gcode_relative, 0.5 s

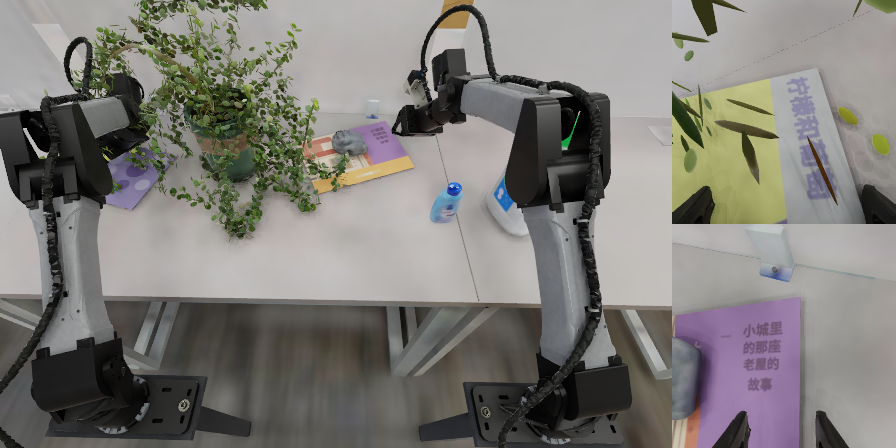R 614 -160 51, 52 40 -76, 34 -91 -24, 42. L 561 586 21, 21 77 -61, 91 -38 -16, 93. Camera -47 -2 566, 58 1 -82, 2 -100 0

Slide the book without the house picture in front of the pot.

T1 G91 G1 X0.0 Y0.0 Z0.0 A0.0 B0.0 C0.0 S42.0
T2 G91 G1 X-64.8 Y14.7 Z-3.2 A-7.3 B3.5 C9.4 S93.2
